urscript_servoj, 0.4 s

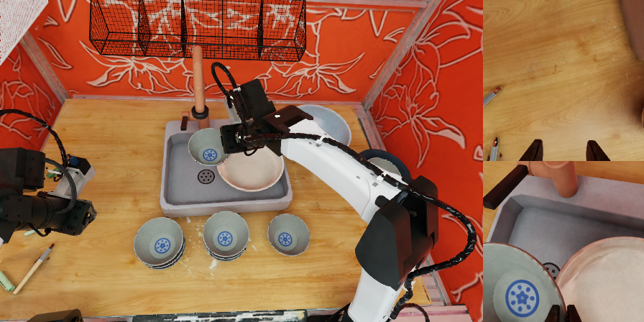R joints 33 111 98 -41 -2 16, 425 -18 176, 48 36 -80, 35 -91 -20, 7. L joints 5 63 52 -58 7 19, 239 306 145, 37 -10 -92, -25 -97 0, 34. Camera 0 0 717, 56 -7 -83, -3 -100 7
servoj([0.5765, 1.9307, 1.7180, -0.7124, -0.0364, 0.2861]) # right
rq_move(236) # right
servoj([0.0902, 1.0943, 0.9054, -1.0115, 0.1281, 0.3255]) # left
rq_move(161) # left

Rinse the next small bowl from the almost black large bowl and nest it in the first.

servoj([0.6468, 1.7363, 1.3311, -0.1974, 0.1515, 0.1475]) # right
rq_move(255) # right
rq_move(162) # left
